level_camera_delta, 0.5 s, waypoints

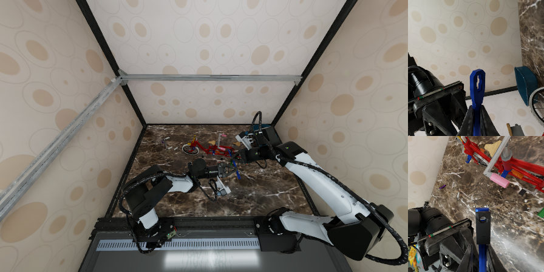R 157 542 316, -68 69 23, 71 56 42, 17. L 160 571 270, 99 -7 8, 4 94 35, 9. Camera 793, 1 76 65, 100 -1 0

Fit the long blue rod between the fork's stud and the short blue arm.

R501501501500501500514 L499497499501500499491
